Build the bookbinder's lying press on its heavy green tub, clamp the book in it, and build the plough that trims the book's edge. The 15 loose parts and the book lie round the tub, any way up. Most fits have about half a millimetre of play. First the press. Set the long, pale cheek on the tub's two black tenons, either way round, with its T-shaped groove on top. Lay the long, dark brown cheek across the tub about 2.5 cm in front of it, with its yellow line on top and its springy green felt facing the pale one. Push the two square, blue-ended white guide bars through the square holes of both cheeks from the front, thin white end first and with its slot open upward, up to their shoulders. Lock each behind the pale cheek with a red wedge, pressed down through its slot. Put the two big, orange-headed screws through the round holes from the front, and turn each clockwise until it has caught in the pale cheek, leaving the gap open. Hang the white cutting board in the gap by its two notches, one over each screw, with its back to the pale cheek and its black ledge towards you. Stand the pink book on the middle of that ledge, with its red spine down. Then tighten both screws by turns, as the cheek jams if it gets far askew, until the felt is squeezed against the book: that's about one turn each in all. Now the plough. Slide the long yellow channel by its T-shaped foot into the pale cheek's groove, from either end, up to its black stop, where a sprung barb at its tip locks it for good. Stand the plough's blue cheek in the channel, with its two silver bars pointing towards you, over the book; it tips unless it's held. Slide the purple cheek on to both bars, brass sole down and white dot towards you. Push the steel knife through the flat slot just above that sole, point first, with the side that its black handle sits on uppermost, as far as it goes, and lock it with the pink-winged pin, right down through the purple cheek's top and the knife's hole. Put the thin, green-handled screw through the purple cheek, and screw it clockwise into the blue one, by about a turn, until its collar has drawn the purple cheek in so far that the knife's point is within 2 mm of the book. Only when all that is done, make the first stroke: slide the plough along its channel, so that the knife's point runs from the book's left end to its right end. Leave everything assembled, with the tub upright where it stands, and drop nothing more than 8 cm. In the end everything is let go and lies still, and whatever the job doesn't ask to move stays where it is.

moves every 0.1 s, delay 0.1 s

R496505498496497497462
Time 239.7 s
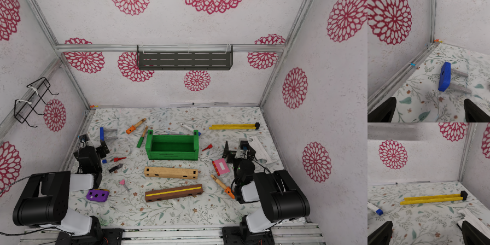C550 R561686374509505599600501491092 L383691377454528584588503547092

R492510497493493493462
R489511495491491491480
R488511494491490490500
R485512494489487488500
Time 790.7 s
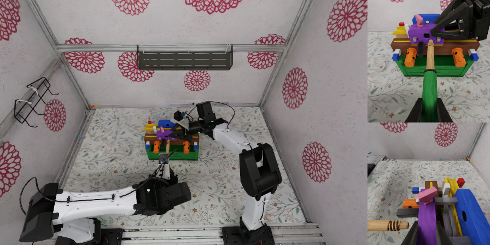C550 R481668375407536503503498600022 L479671337501544590600503497020

L492500502500499503490
L492500502500499503490
L491500502500499503490
L491501501500499503490
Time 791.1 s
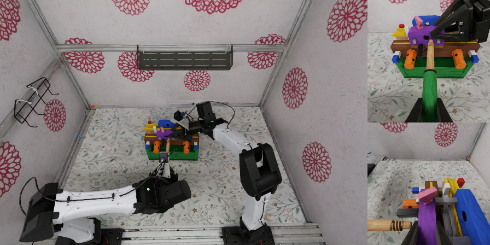C550 R481668375407536503503498600022 L480671338501543590600504497020

L492501501500499503490
L493499501
L495498500
L496497500
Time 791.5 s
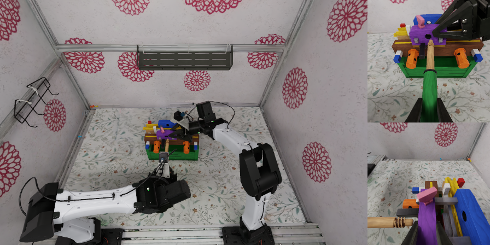C550 R481668375407536503503498600022 L478672338500544590600506497020

L497497500
L498497500
L499498500
hold
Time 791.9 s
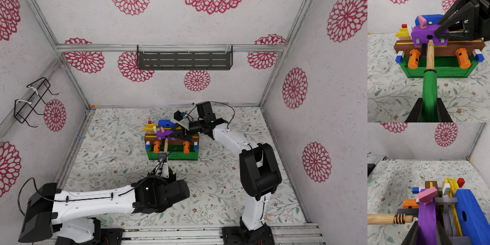C550 R481668375407536503503498600022 L478671338499544590600507497020

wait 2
L500499501
L500499502
L500499502
L500499503
L500499503
L501499503
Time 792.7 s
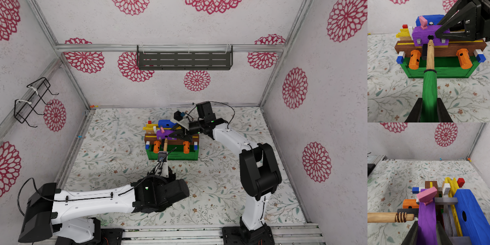C550 R481668375407536503503498600022 L477671338499544590600508498020

L501498502500500500490
L502498502
L502498502
L503497503
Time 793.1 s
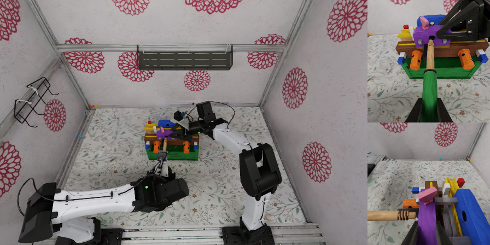C550 R481668375407536503503498600022 L476671339498544590600509498020

L503497503
L504498503
L505498503
L506498503
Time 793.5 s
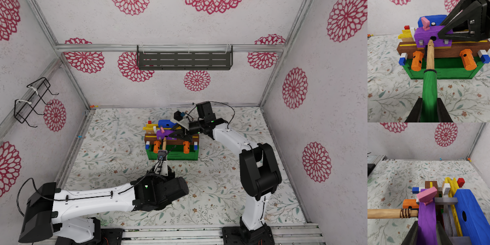C550 R481668375407536503503498600022 L476671340497544590599510498020

L506498504
L506499505
L506499505
L506500505
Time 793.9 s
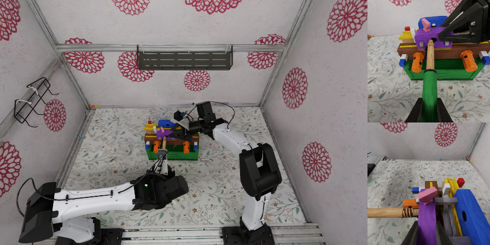C550 R481668375407536503503498600022 L476671341497544590599510499020

L500500500500500500490
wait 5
L500500499
hold
hold
L500500498
L500500498
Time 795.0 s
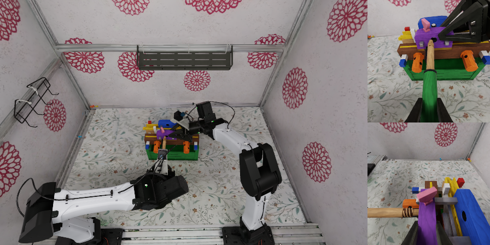C550 R481668375407536503503498600022 L476671341497544590599511498020

L500500498
L501499499
hold
L502499499
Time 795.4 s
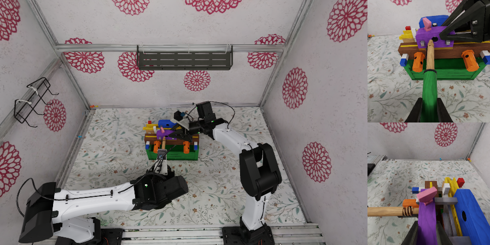C550 R481668375407536503503498600022 L475671341496544590599511499020

L502499499
L503499499
L503498499
L504498500
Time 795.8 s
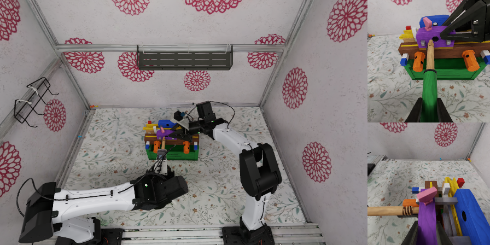C550 R481668375407536503503498600022 L475671340496544590599511499020

L504498500
L505498500
L505498500500501499490
L505498500
L505498500
L506498500
L506498500
L506498500
L505499500500501499490
L504501500
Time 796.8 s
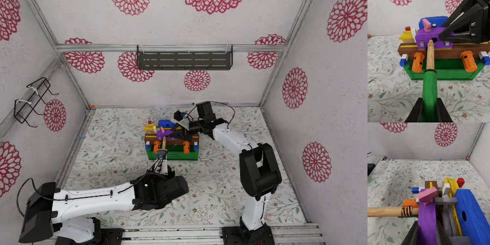C550 R481668375407536503503498600022 L476670340497544590600510499020

L504502500
L503502500
L503502500500500499490
hold
